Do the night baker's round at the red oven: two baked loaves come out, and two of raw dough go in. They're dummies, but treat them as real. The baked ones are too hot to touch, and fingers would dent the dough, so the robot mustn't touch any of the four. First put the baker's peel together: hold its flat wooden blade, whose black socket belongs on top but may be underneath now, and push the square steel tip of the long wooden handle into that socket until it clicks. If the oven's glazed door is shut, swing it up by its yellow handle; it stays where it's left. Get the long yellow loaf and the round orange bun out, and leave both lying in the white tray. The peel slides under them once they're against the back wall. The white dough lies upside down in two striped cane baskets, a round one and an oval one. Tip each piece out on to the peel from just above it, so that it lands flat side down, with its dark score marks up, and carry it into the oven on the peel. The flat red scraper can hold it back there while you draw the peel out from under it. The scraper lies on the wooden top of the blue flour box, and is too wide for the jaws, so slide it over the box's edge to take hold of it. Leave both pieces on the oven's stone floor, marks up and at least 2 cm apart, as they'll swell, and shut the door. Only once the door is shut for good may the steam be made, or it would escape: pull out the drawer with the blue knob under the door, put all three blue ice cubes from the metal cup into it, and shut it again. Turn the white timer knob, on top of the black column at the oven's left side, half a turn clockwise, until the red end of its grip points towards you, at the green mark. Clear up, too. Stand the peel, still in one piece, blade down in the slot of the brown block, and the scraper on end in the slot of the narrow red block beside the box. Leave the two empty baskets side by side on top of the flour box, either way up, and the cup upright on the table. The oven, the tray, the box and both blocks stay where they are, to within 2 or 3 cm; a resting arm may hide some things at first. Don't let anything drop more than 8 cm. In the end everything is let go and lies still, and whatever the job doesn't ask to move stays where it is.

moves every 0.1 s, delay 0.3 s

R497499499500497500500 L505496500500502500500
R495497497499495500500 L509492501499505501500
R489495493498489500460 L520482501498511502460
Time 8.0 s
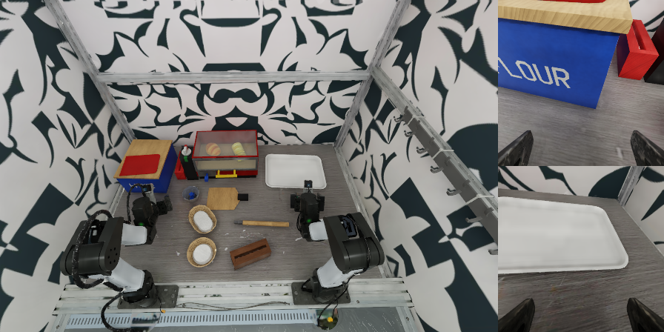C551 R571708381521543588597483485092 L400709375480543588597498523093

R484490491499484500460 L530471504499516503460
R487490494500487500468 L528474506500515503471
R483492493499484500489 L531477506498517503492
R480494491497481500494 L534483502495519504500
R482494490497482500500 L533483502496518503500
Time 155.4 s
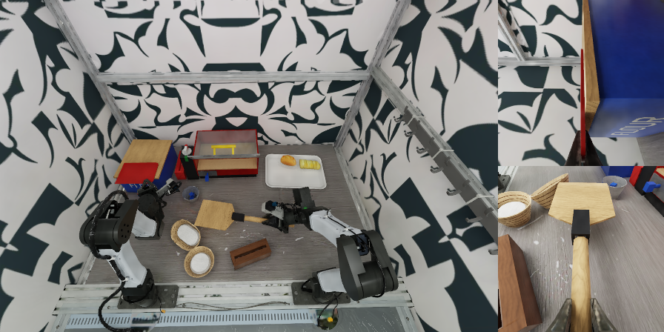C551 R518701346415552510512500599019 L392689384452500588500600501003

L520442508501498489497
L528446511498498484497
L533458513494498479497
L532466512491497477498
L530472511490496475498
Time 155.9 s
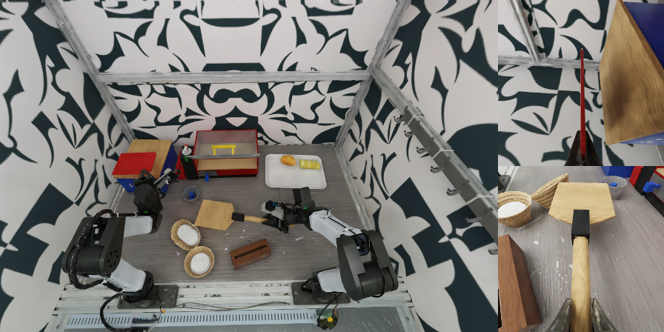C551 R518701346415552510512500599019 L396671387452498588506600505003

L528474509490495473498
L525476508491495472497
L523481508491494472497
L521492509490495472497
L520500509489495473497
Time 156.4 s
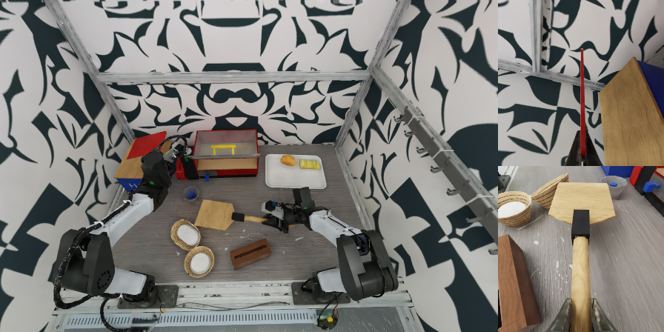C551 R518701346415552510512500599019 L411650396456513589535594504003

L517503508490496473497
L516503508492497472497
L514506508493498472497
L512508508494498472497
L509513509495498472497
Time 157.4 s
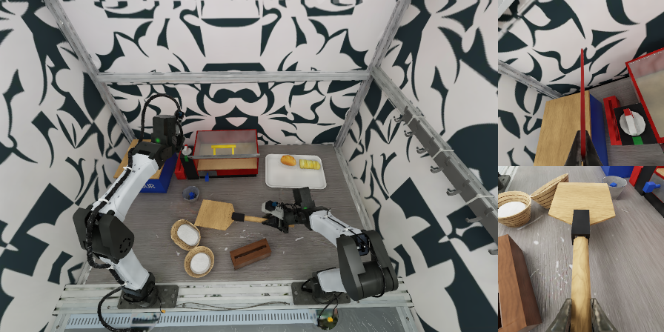C551 R518701346415552511512499599019 L424646411473547584587549500003

L498521509499499479497
L499519508500500483497
L501517506501501487497
L499514507502501489497
L497513506502500491497
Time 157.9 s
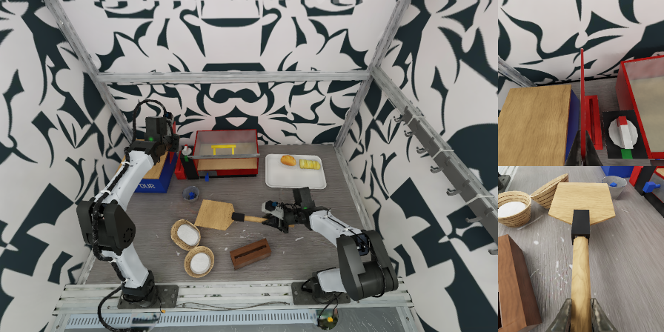C551 R518701346415552511512499599019 L420657415486557581598519503003

L497509506502500492497
L499504504502500495497
L499503504502500496498
L499504503502500497497
L497507503501500497497
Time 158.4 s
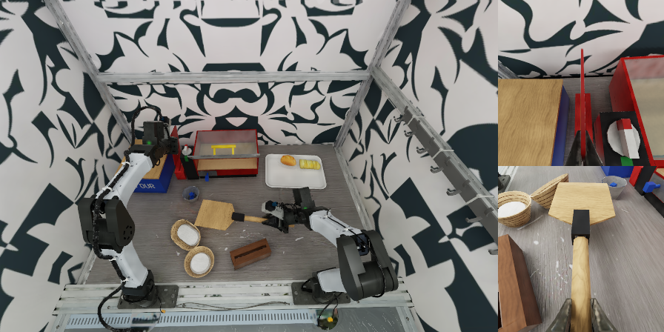C551 R518701346415552511512499599019 L418664417494559581600506504003

L496508502501500497497
L497506502501500497497
L498503501
hold
hold
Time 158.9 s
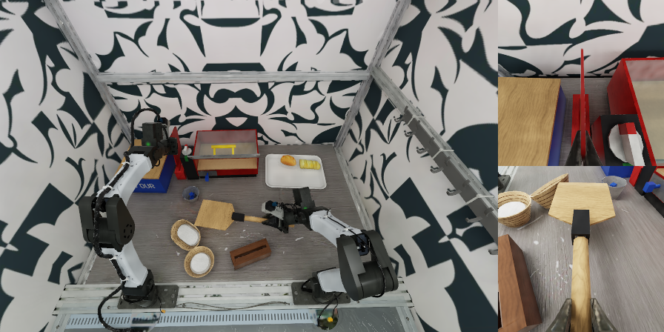C551 R518701346415552511512499599019 L418667418497559581600501504003

hold
hold
hold
hold
L499497500
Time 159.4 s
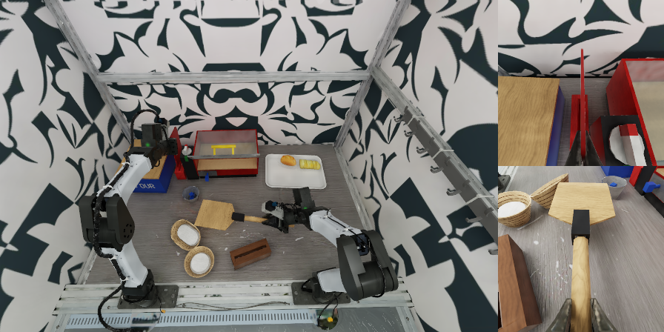C551 R518701346415552511512499599019 L418667419498558581600499504003

L500497500
L500497500
L500498499
L500498499
R500501501 L499501499501499501497
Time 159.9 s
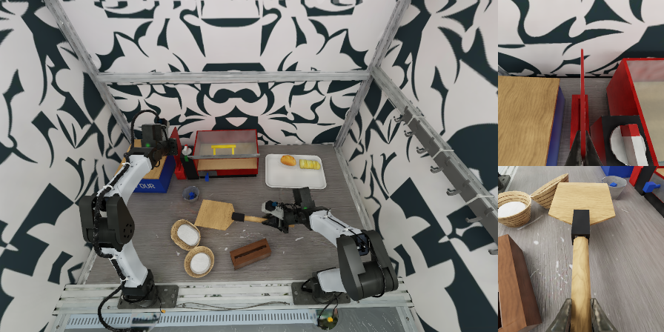C551 R518701346415552511512499599019 L417668419498558581600499504003

R501502502 L499503499502499501497
R502504503 L498505499503499501497
R503506505 L498503499504499501497
R504508507 L498496500505499501497
R504509508 L499491500505499501497
R503508508 L499487500504499501497
R502507508 L500486500504500501497
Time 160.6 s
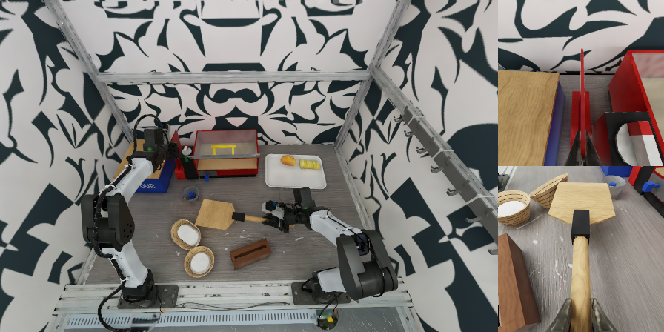C551 R519702346416552511513499599019 L417673419497558581600499504003

R502506509 L500490500503500501497
R501505509 L500494501503500501497
R501505510 L499500502
R500504510502498502490 L499504502
R501502511502498503490 L499506501504499501497
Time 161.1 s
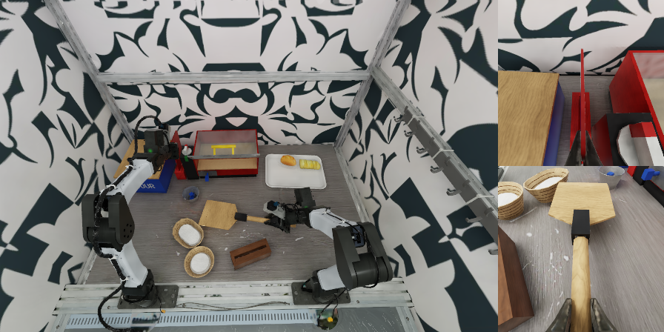C551 R521706348417554511514501599019 L417673419497557582600499504003

R502500513502498503490 L499508501507499501497
R504497516502498503490 L499509499509500501497
R504495517502498503490 L500507496510500501497
R504495516500498504490 L500501494511500501497
R505496513499498504490 L500495493512500501497
